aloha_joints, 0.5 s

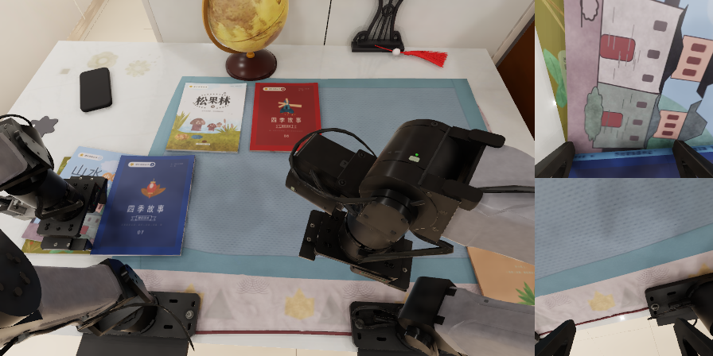R joints 56 61 49 -78 1 73, 78 -107 106, 0 0 -100, -28 -96 0, 92. L joints 38 74 37 -47 -1 -53, 153 362 22, 5 8 -100, 100 2 5, 91. Camera -45 -5 545, 51 5 -86, 5 -100 -2
[0.665, 1.294, 0.650, -0.826, -0.013, -0.921, 0.99, 0.971, 1.061, 0.860, -1.357, 0.011, 1.270, 1.00]

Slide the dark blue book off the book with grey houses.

[0.584, 1.218, 0.591, -0.880, 0.038, -1.018, 1.00, 0.971, 1.061, 0.860, -1.357, 0.011, 1.270, 1.00]
